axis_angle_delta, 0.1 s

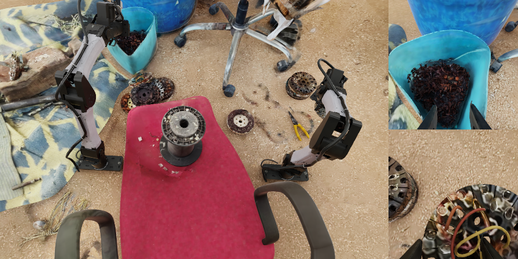R 316 -599 140, 36 -48 -80, -72 -69 9, 59. L 576 347 293, 83 -7 -55, -8 -100 1, 34. Camera -294 -22 1043, 43 2 -90, 5 -100 0

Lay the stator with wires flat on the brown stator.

right position: 5.3 3.0 -0.6; rotation: 0.16 0.15 0.98 11.6; gripper: 1.9
left position: 0.0 0.0 0.0; gripper: 3.4
